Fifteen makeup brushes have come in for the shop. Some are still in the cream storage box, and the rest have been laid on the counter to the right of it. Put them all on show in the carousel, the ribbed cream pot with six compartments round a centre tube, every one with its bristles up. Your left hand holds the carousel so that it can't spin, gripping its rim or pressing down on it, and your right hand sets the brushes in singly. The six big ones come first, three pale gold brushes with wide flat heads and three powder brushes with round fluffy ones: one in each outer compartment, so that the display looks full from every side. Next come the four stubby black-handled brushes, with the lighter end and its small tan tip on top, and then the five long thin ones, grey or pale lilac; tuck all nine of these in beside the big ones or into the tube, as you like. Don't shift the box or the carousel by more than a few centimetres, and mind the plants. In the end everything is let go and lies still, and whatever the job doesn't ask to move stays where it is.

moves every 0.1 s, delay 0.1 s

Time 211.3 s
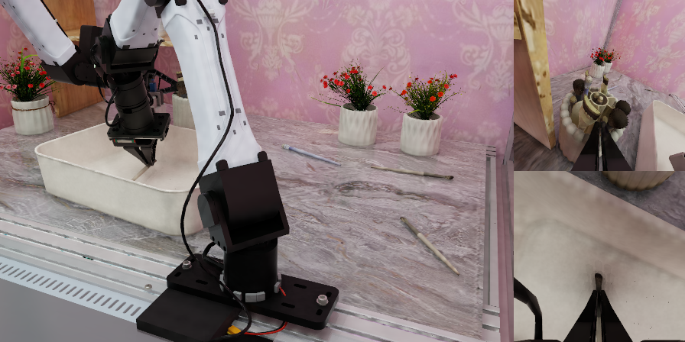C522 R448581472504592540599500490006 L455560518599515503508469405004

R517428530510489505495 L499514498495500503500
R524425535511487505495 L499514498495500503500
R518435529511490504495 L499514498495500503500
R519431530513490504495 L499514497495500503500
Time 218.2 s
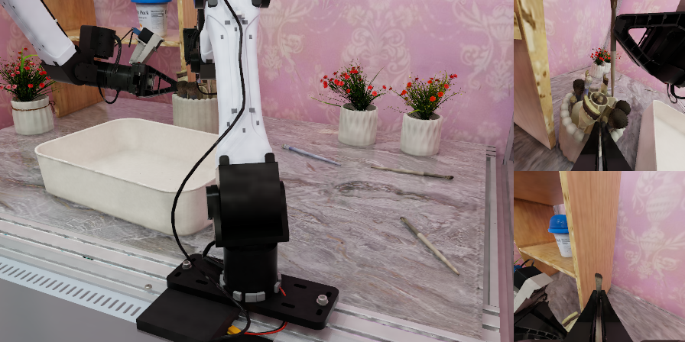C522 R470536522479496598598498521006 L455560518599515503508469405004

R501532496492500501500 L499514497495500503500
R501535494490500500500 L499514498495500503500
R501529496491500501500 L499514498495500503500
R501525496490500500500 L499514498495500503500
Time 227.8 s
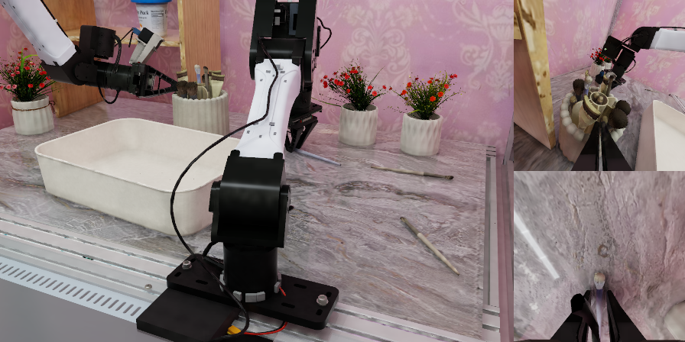C522 R518592503496599512568494573022 L455560518599515503508469405004

R501506497 L499514498495500503500
R501506497 L499514497495500503500
R502506498 L499514498495500503500
R501506498 L499514497495500503500
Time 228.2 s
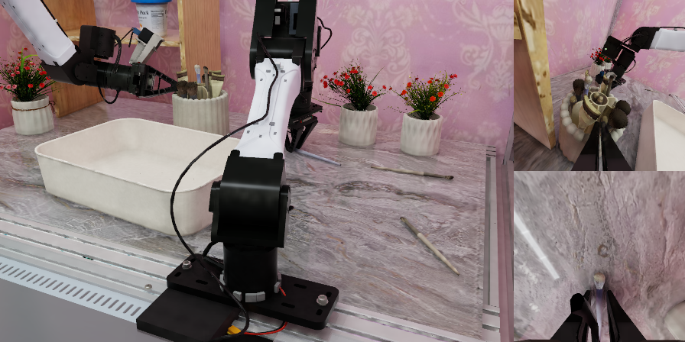C522 R518592503495599513568494573022 L455560518599515503508469405004

R501506498498500499478 L499514498495500503500
R501506498498500499478 L499514498495500503500
R501505499499500499493 L499514497495500503500
R501505499499500499494 L499514497495500503500
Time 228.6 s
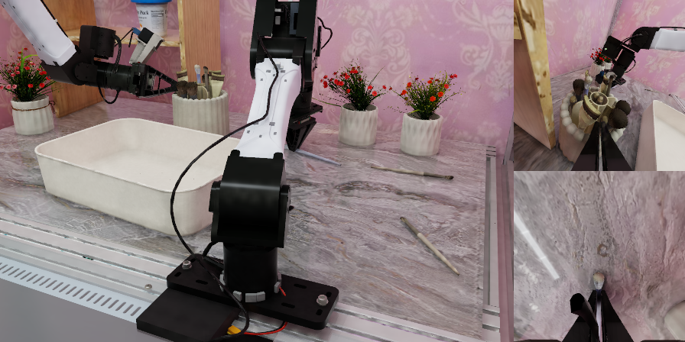C522 R519592503495599513568494573007 L455560518599515503508469405004

R501505499499500500494 L499514498495500503500
R499487499500503500494 L499514498495500503500
R498469500502506500494 L499514497495500503500
R490449502508512500494 L499514498495500503500
R481432505514517501494 L499514497495500503500
R468420505518521502494 L499514498495500503500
R472430512518516502494 L499514498495500503500
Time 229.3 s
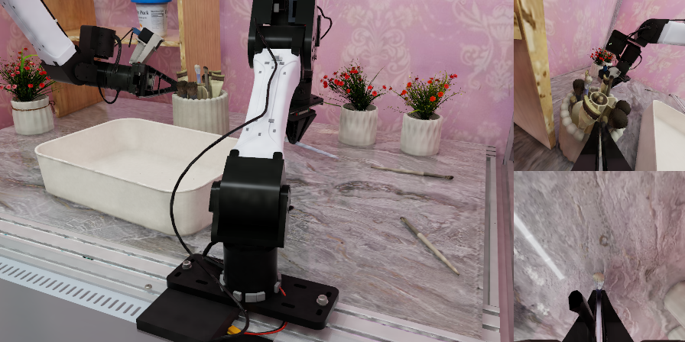C522 R517584500497599514575493566007 L455560518599515503508469405004

R465433513520516503494 L499514497495500503500
R461441509519518506494 L499514497495500503500
R454439504519520509494 L499514497495500503500
R448429508523520511494 L499514498495500503500
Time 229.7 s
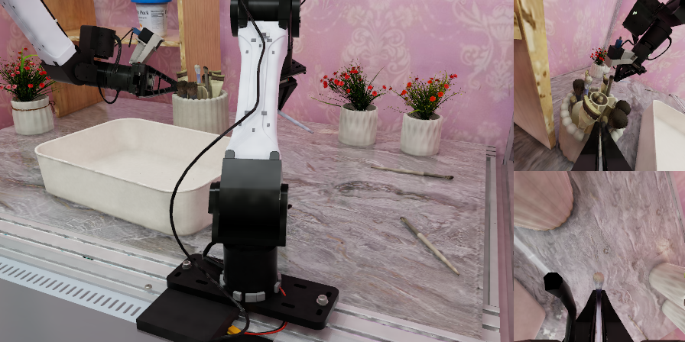C522 R505566500498596529585486551007 L455560518599515503508469405004

R462439511521515509494 L499514497495500503500
R462440510521515511494 L499514498495500503500
R458443509520516513494 L499514498495500503500
R450440507521517517494 L499514497495500503500
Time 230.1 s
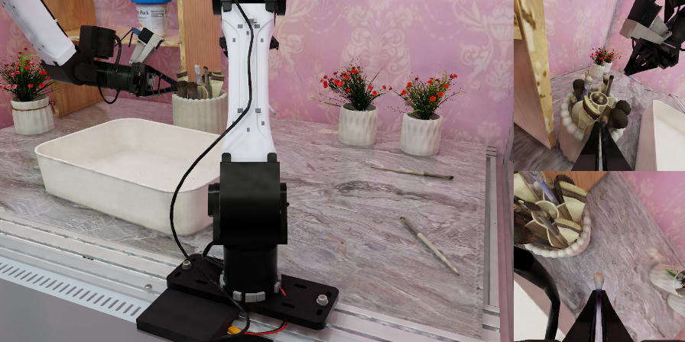C522 R492552501496589545592486537007 L455560518599515503508469405004

R442436506522515518494 L499514497495500503500
R442435506522513519494 L499514498495500503500
R460447506518510516494 L499514498495500503500
R477461506513508512494 L499514498495500503500
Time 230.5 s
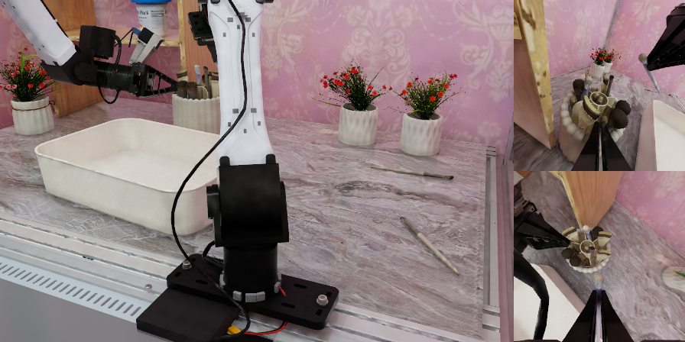C522 R473539501488580558596495528007 L455560518599515503508469405004

R487472505510506508494 L499514498495500503500
R490475504508505506494 L499514498495500503500
R491475503508504505494 L499514498495500503500
R492474503509503505494 L499514498495500503500
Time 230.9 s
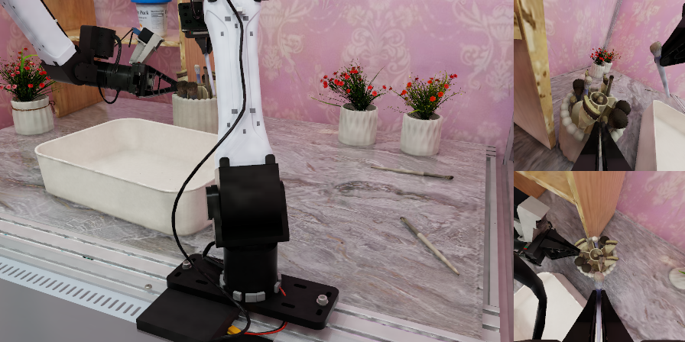C522 R472538501487579560597498523007 L455560518599515503508469405004

R492474503509502504494 L499514497495500503500
R493475503508501504494 L499514497495500503500
R494474503508501503494 L499514498495500503500
R494473503508501503494 L499514498495500503500
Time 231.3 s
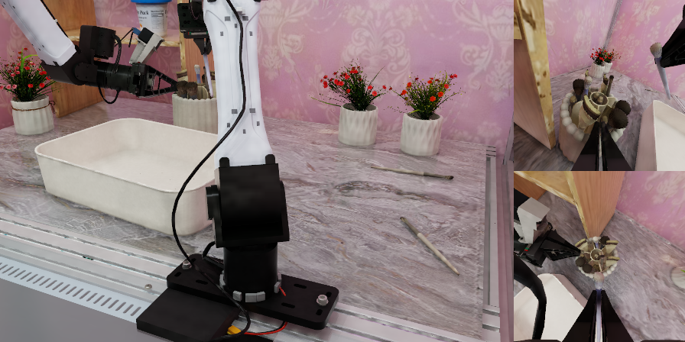C522 R471539501487579560598499522007 L455560518599515503508469405004

R494473503508501503494 L499514498495500503500
R495475503508501503494 L499514498495500503500
R497479503507501502494 L499514498495500503500
R499487503504501501494 L499514498495500503500
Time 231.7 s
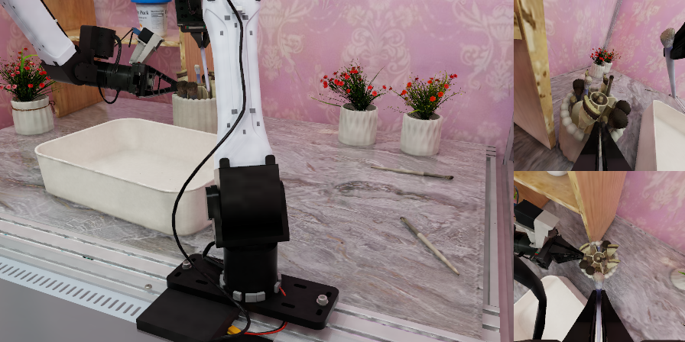C522 R470533502486575565598500521007 L455560518599515503508469405004

R500497502 L499514498495500503500
R500503501 L499514497495500503500
R499504501 L499514497495500503500
R499504501 L499514498495500503500
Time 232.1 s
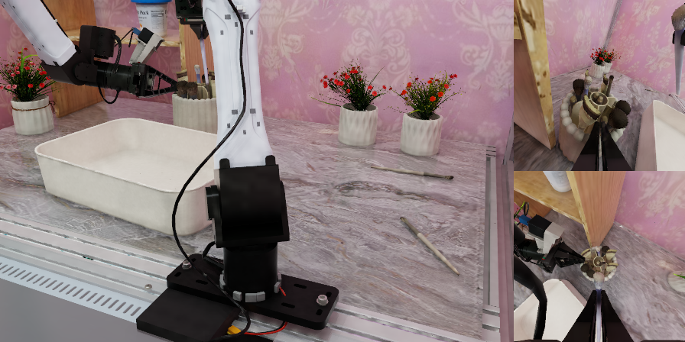C522 R470531502486573566598500521007 L455560518599515503508469405004

R499504501 L499514498495500503500
R500506500 L499514498495500503500
R500507500 L499514497495500503500
R500508500 L499514497495500503500
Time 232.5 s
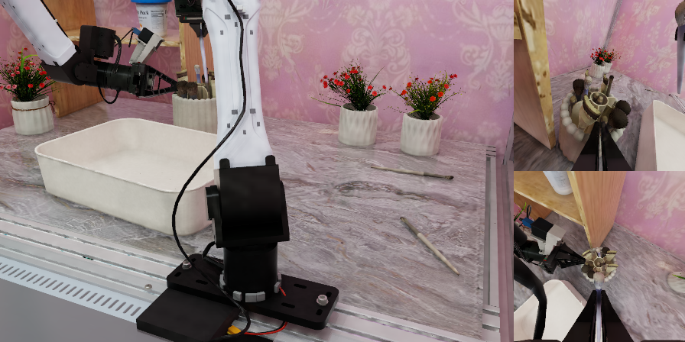C522 R470530502486573567598500521007 L455560518599515503508469405004

R500507500 L499514498495500503500
R500507500 L499514498495500503500
R500507500 L499514498495500503500
R500504499 L499514498495500503500
L499514498495500503500
L499514497495500503500
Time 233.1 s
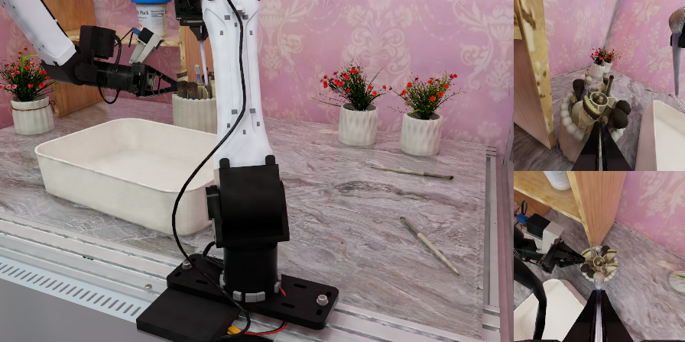C522 R470532502486574566598500521007 L455560518599515503508469405004

L499514498495500503500
R498492508507497505494 L499514498495500503500
R495483516514494509494 L499514498495500503500
R496477522520492513494 L499514498495500503500
R498468525525491515494 L499514497495500503500
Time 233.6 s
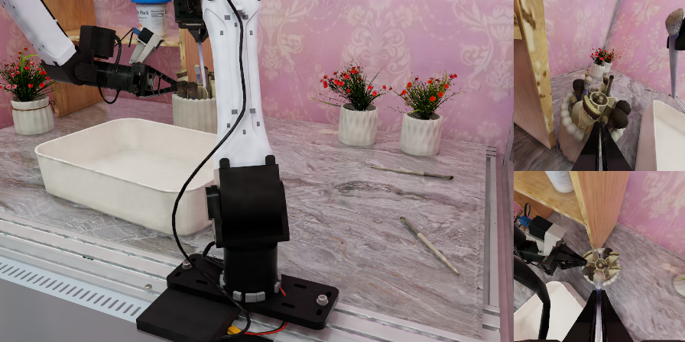C522 R468534505480570568597504524007 L455560518599515503508469405004

R501456526530490515494 L499514497495500503500
R499447526533488514494 L499514498495500503500
R497444525535486513494 L499514498495500503500
R497445524535485511494 L499514498495500503500
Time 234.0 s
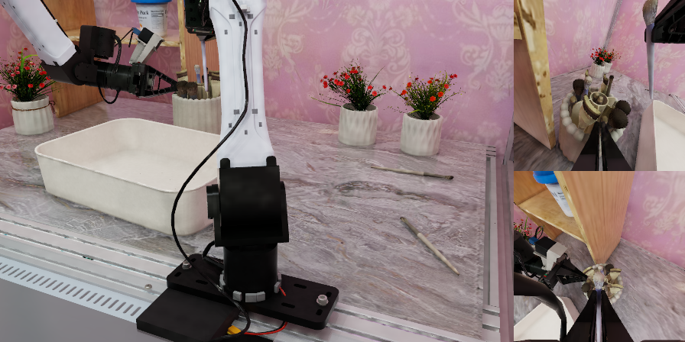C522 R470531513467552579594512531007 L455560518599515503508469405004

R498448522535484509494 L499514498495500503500
R498452521535484507494 L499514497495500503500
R499463522533484504494 L499514498495500503500
R500477523529484502494 L499514498495500503500
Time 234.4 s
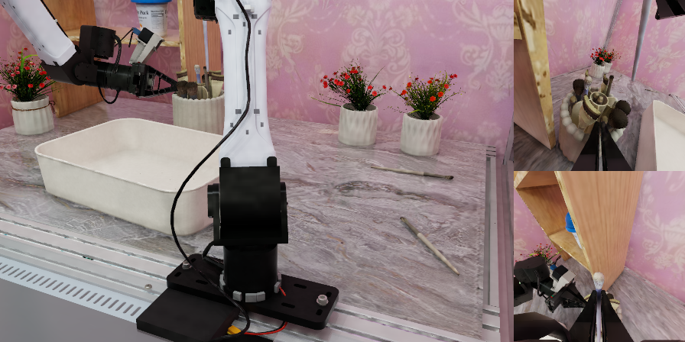C522 R470518521454523586589509546007 L455560518599515503508469405004

R502489521523488501494 L499514498495500503500
R504489518519491500494 L499514498495500503500
R503487509516494499494 L499514498495500503500
R502487502514495499494 L499514497495500503500
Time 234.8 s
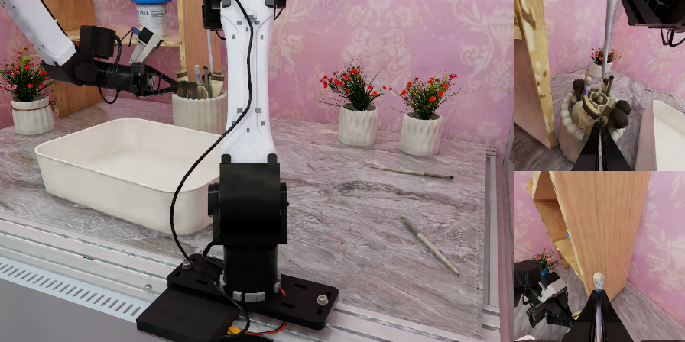C522 R471523528446511584584505554007 L455560518599515503508469405004

R502494498511497499494 L499514497495500503500
R503506497508498499494 L499514497495500503500
R505518497504498498494 L499514498495500503500
R506521497503499498494 L499514498495500503500
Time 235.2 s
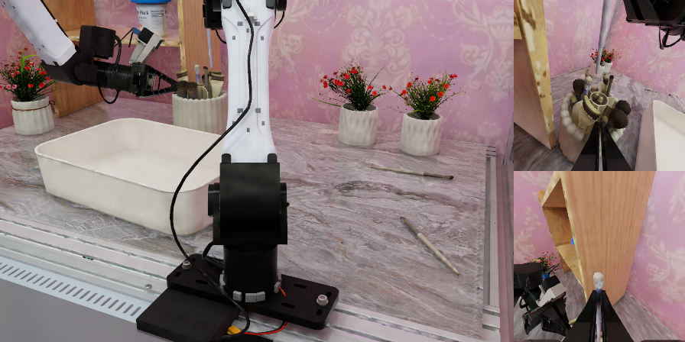C522 R470522527445506583583501555007 L455560518599515503508469405004

R506521497503499498494 L499514498495500503500
R506521497504499499494 L499514498495500503500
R506521497504499499494 L499514498495500503500
R506521497504499499494 L499514498495500503500
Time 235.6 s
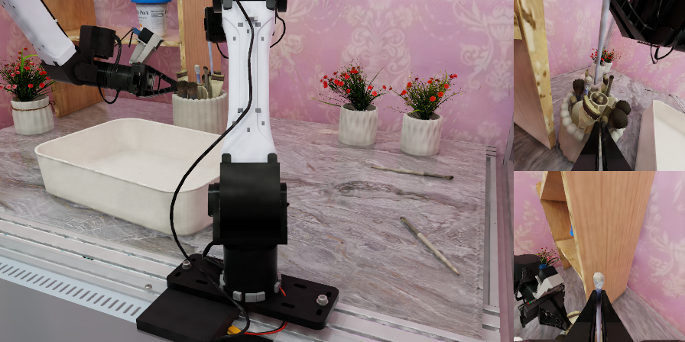C522 R471529527444506583583501556007 L455560518599515503508469405004

R507524496504499499494 L499514498495500503500
R507527495504499499494 L499514498495500503500
R507529495504499499494 L499514497495500503500
R506527495504499499494 L499514497495500503500
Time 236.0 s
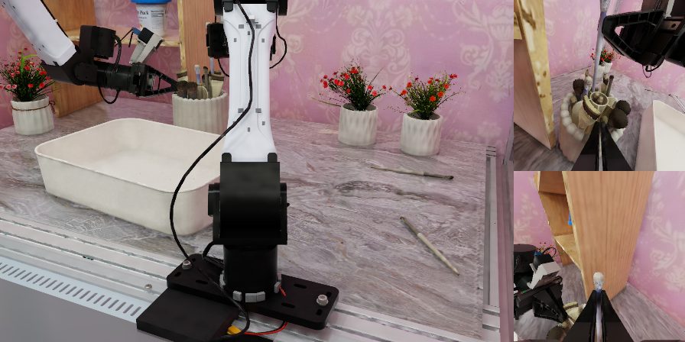C522 R472536526444506583583501556007 L455560518599515503508469405004

R506522495504499499494 L499514497495500503500
R505513496504499499494 L499514497495500503500
R505509496504500499494 L499514497495500503500
R505508496504500499494 L499514498495500503500
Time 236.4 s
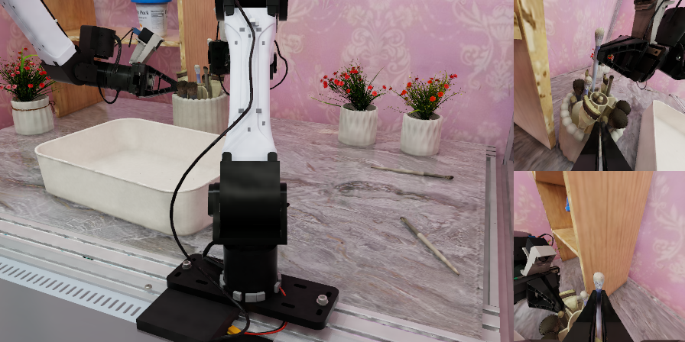C522 R472543525444505583583501556007 L455560518599515503508469405004

R505511496 L499514498495500503500
R505513497501500499494 L499514498495500503500
R506514497 L499514497495500503500
R506514497 L499514498495500503500
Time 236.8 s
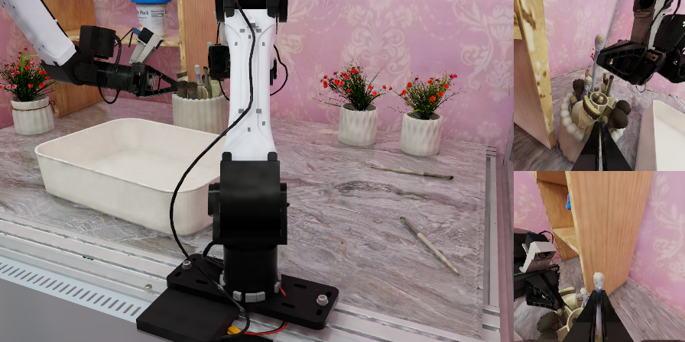C522 R472545525444505583583500556007 L455560518599515503508469405004

R506513496 L499514498495500503500
R506511497 L499514498495500503500
R505508497 L499514497495500503500
R505505497 L499514498495500503500
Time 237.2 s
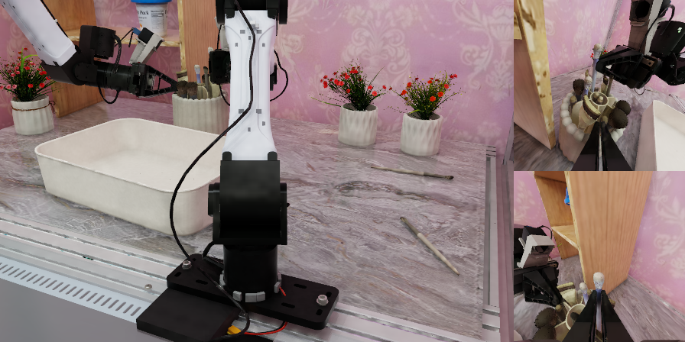C522 R473548524444505583583501556007 L455560518599515503508469405004

R505504497 L499514498495500503500
R505505497 L499514498495500503500
R505505497 L499514498495500503500
R504504497 L499514497495500503500
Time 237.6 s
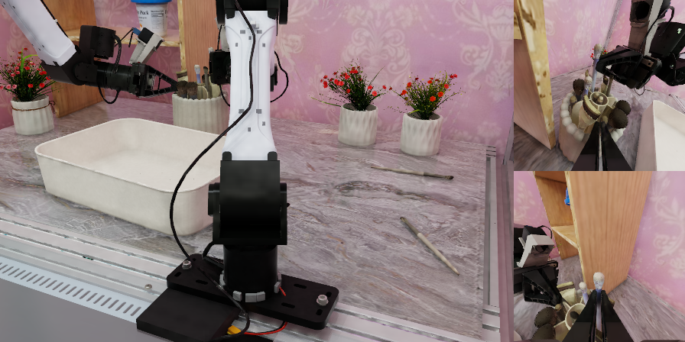C522 R473548524445505583583500555007 L455560518599515503508469405004

R502502498 L499514497495500503500
L499514497495500503500
L499514498495500503500
L499514498495500503500
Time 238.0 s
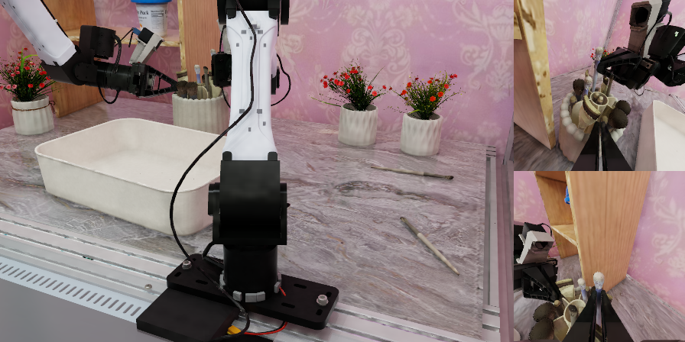C522 R474549524444504583583499556007 L455560518599515503508469405004

L499514498495500503500
L499514498495500503500
R500501500499500500514 L499514498495500503500
R500501500499500500510 L499514497495500503500
R500501500499500500507 L499514497495500503500
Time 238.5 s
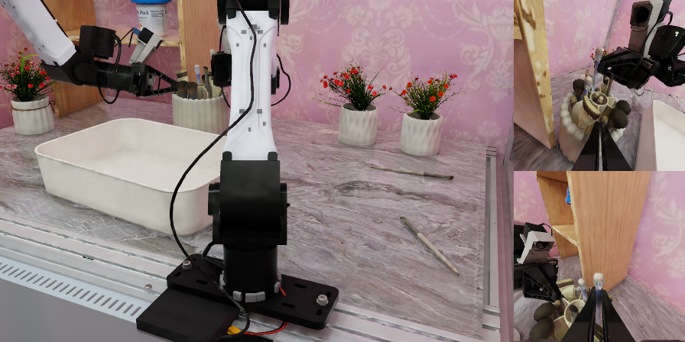C522 R474548524444504583583499556013 L455560518599515503508469405004

L499514498495500503500
L499514498495500503500
L499514497495500503500
L499514497495500503500
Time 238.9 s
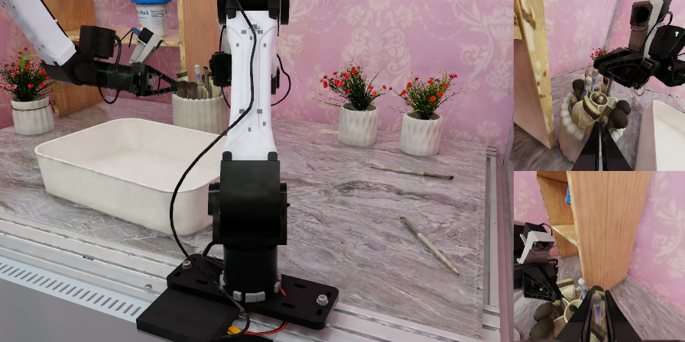C522 R474549524444504583583499556017 L455560518599515503508469405004

R504490497496501501500 L499514498495500503500
R508480493493502503500 L499514498495500503500
R519477486488506506500 L499514498495500503500
R528474479485509508500 L499514497495500503500
R535477476483513511500 L499514497495500503500
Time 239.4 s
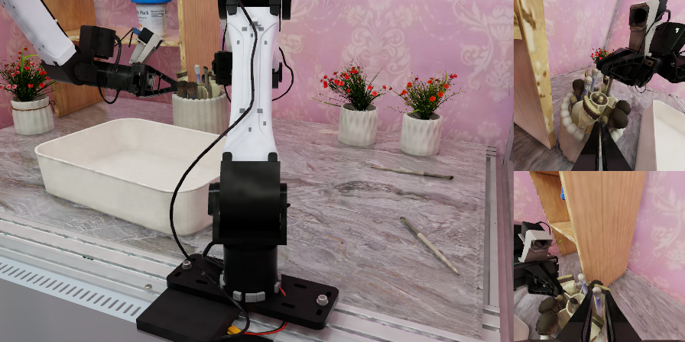C522 R478548520446512583584507553017 L455560518599515503508469405004

R537484477482515512500 L499514497495500503500
R538494478480516513500 L499514498495500503500
R538501478479517514500 L499514498495500503500
R539502477479518514500 L499514498495500503500
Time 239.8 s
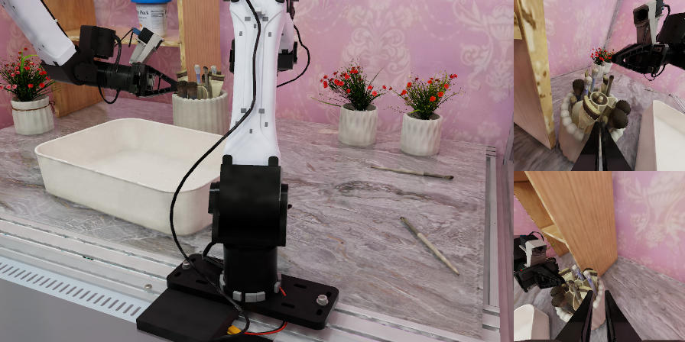C522 R490547513457524587589525537017 L455560518599515503508469405004

R538501477480518514500 L499514498495500503500
R538499477482519513505 L499514498495500503500
R537499477482519513505 L499514497495500503500
R537501476482520513500 L499514497495500503500
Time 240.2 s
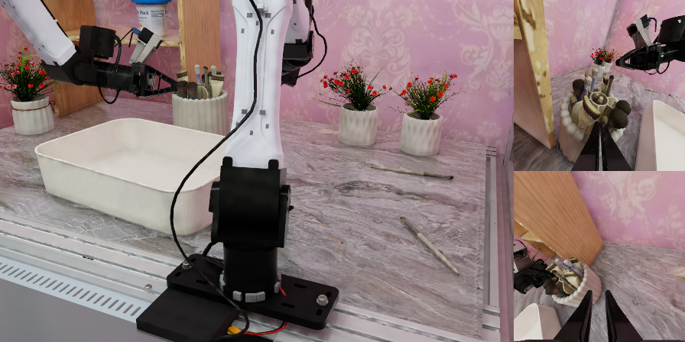C522 R502551507469538587590541514021 L455560518599515503508469405004

R537501477483520513500 L499514498495500503500
R537502476483520513500 L499514497495500503500
R537502476484521513500 L499514498495500503500
R537500477484522513500 L499514498495500503500
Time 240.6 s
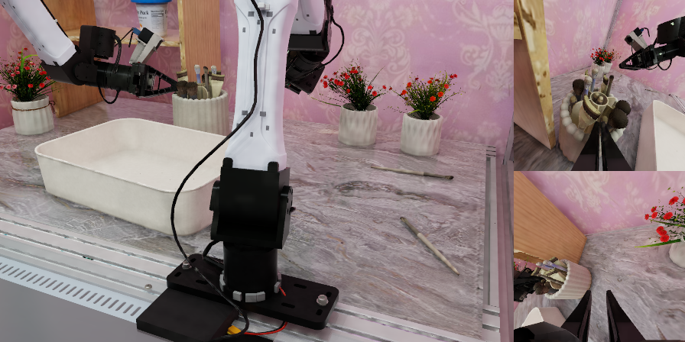C522 R514556500480552583585552488021 L455560518599515503508469405004

R536497479486522512500 L499514497495500503500
R537494480487522511500 L499514498495500503500
R538491481488522511500 L499514498495500503500
R538491481488523510500 L499514498495500503500
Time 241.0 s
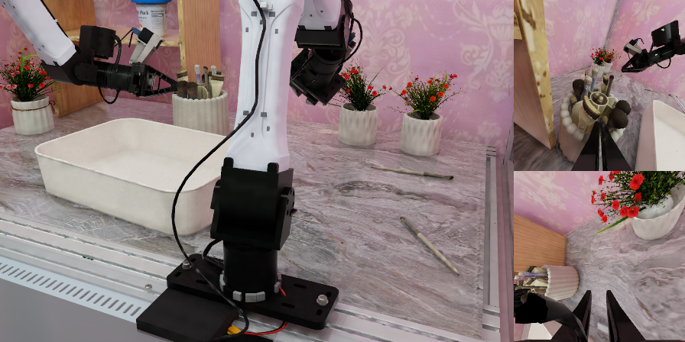C522 R525561493490565576573557461021 L455560518599515503508469405004

R538493481488523510500 L499514497495500503500
R537498481487523510500 L499514497495500503500
R537503480486523511500 L499514498495500503500
R537509480485524511500 L499514498495500503500
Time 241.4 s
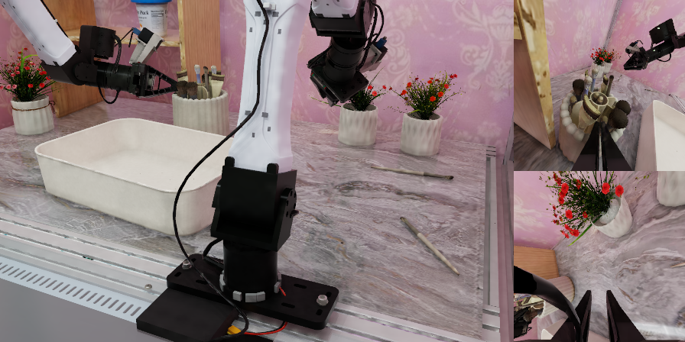C522 R537560487499573569556557440021 L455560518599515503508469405004

R536514479484524511500 L499514497495500503500
R535515478484524511500 L499514497495500503500
R536513478484524511500 L499514498495500503500
R536512477485524510500 L499514498495500503500
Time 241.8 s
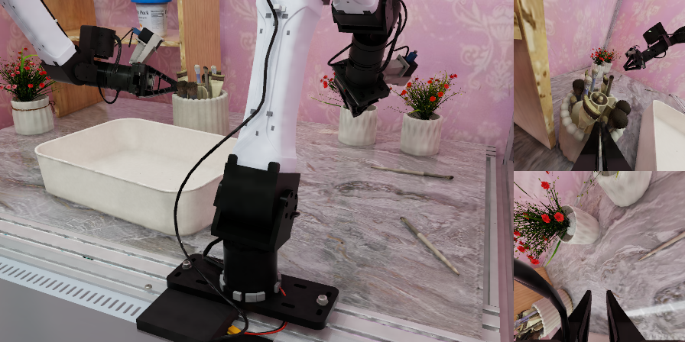C522 R548565482504583556535552422021 L455560518599515503508469405004

R536512476484525510500 L499514497495500503500
R535514475484525510500 L499514498495500503500
R534515476483525510500 L499514498495500503500
R534516474483525510500 L499514497495500503500
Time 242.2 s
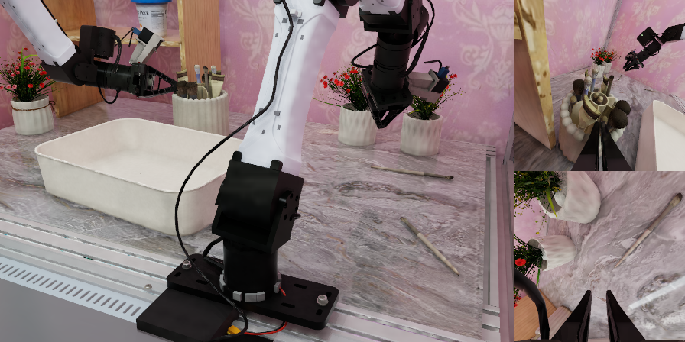C522 R560570477507590543511542410021 L455560518599515503508469405004

R533516473483525509500 L499514497495500503500
R533517472482525509500 L499514498495500503500
R531517472482524509500 L499514498495500503500
R520512478486518507500 L499514498495500503500
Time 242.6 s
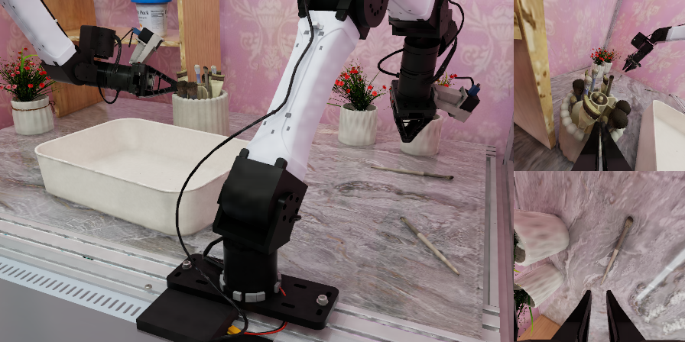C522 R571575472507595530490531405021 L455560518599515503508469405004

R515512479486516506500 L499514497495500503500
R513510481487514506500 L499514498495500503500
R516510485488513505500 L499514498495500503500
R512509484490511504500 L499514498495500503500
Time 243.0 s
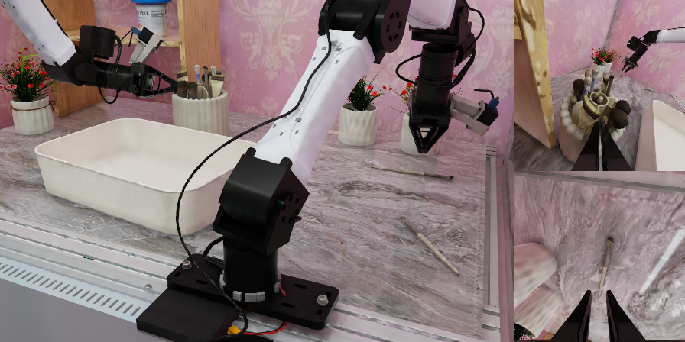C522 R579580470505598519473520406021 L455560518599515503508469405004

R508508484491509503500 L499514498495500503500
R505506487493507502500 L499514497495500503500
R507504492495505500500 L499514497495500503500
R507505493495505500500 L499514498495500503500
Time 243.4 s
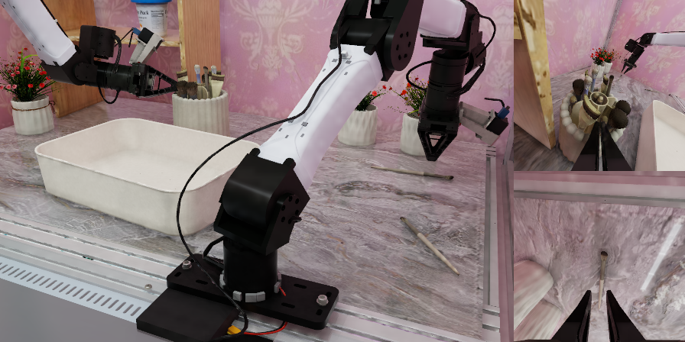C522 R582583468504599515468515407021 L455560518599515503508469405004

R508505493496505500500 L499514498495500503500
R508505494496505500500 L499514498495500503500
R507505493496505500500 L499514498495500503500
R506503493496504500500 L499514497495500503500
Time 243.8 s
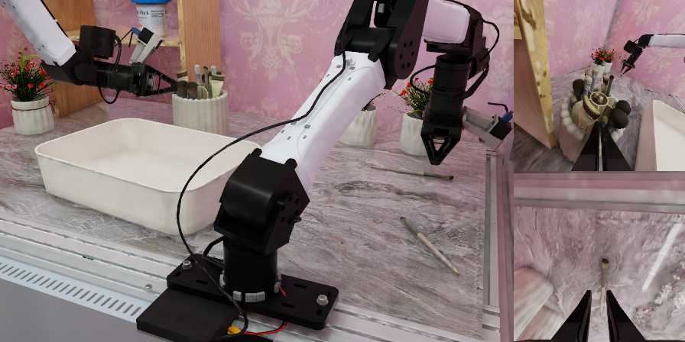C522 R584585468504599514466515407021 L455560518599515503508469405004

R503501493496503500500 L499514497495500503500
R502499493496503500500 L499514498495500503500
R501498493496503500500 L499514497495500503500
R501498493496503500500 L499514498495500503500
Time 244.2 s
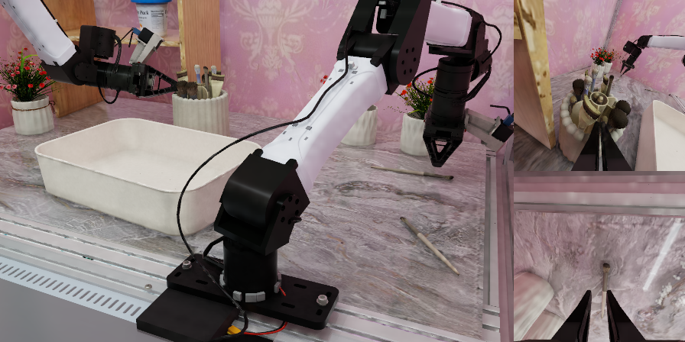C522 R585586468504599514465514407021 L455560518599515503508469405004

R500499492496503500500 L499514498495500503500
R500500493497502500500 L499514498495500503500
R500500495 L499514497495500503500
R500500497 L499514497495500503500
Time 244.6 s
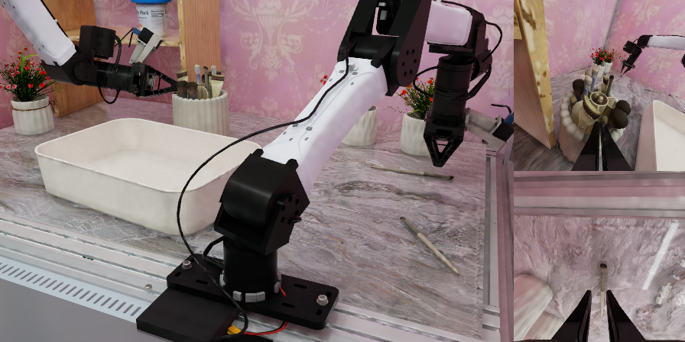C522 R585585467504599511463512408021 L455560518599515503508469405004

L499514497495500503500
L499514498495500503500
L499514498495500503500
L499514498495500503500
L499514497495500503500
R501505501 L499514497495500503500
R502509502501500499500 L499514498495500503500
R501515502 L499514498495500503500
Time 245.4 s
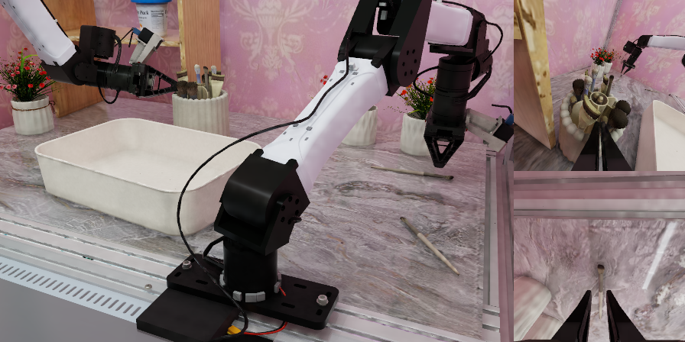C522 R585586466504599510463511408021 L455560518599515503508469405004

R501518503 L499514497495500503500
R503511505 L499514498495500503500
R505505507503500497500 L499514498495500503500
R504504506502500498500 L499514498495500503500
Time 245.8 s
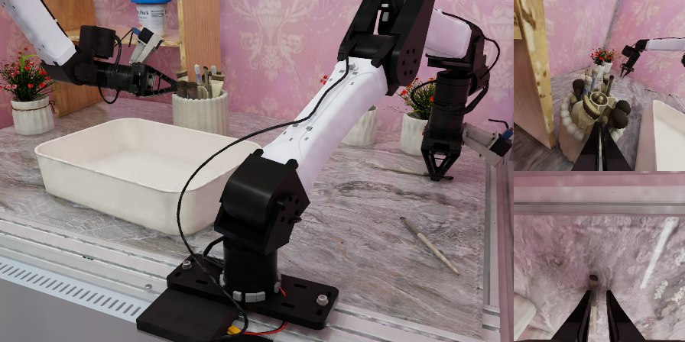C522 R584592465502600508462508408021 L455560518599515503508469405004

R504504506502499498500 L499514497495500503500
R504504506502499498500 L499514498495500503500
R504504506502499498500 L499514498495500503500
R504504506502499498500 L499514497495500503500
R504504506502499498500 L499514497495500503500
R504504506 L499514497495500503500
R504504506 L499514497495500503500
R504504505 L499514498495500503500
R504504505 L499514498495500503500
R504504505502500498479 L499514498495500503500
R502504503501500499479 L499514498495500503500
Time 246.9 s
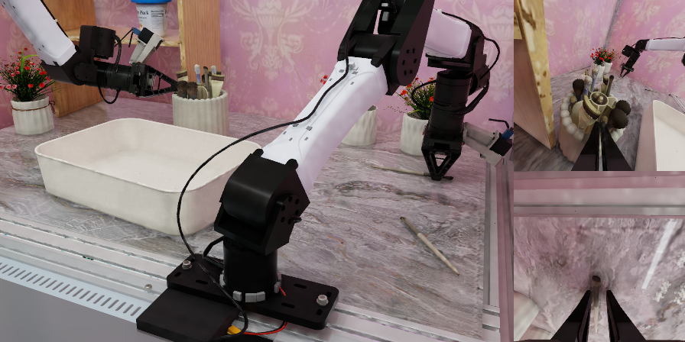C522 R585592466504599510462511408006 L455560518599515503508469405004

R499504500500500500494 L499514498495500503500
R498504499499500501495 L499514498495500503500
R498504499499500501495 L499514498495500503500
R498504499499500501495 L499514498495500503500
